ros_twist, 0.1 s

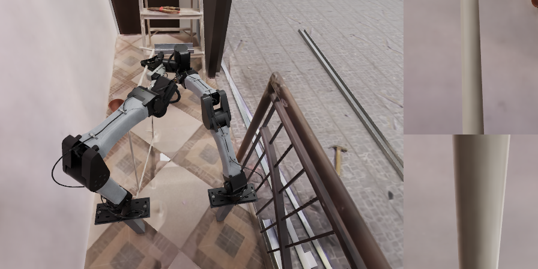R 554 104 707, 22 97 1, 5 -2 100, 9. L 335 147 714, 71 57 -41, -18 -42 -89, 9. Camera -257 8 1303, 55 -14 -82, -16 -99 7

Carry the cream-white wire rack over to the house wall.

right_twist: {linear: {x: -0.060, y: 0.131, z: -0.024}, angular: {x: 0.10, y: -0.07, z: 0.34}}
right_gripper: {position: 0.000}
left_twist: {linear: {x: -0.063, y: 0.048, z: -0.038}, angular: {x: -0.01, y: -0.11, z: 0.32}}
left_gripper: {position: 0.000}
